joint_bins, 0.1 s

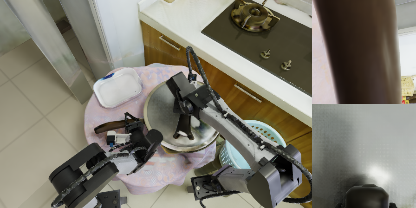R joints 25 82 67 -58 16 41, 293 -164 154, 37 -13 -92, -31 -95 1, 46. L joints -56 104 31 37 -73 -109, 307 79 93, 93 34 -17, 24 -19 95, 35. Camera 2 -6 843, 42 -5 -91, -15 -99 -1

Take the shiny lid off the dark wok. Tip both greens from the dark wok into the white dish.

127 128 138 119 128 128 0 128 128 128 128 128 128 0
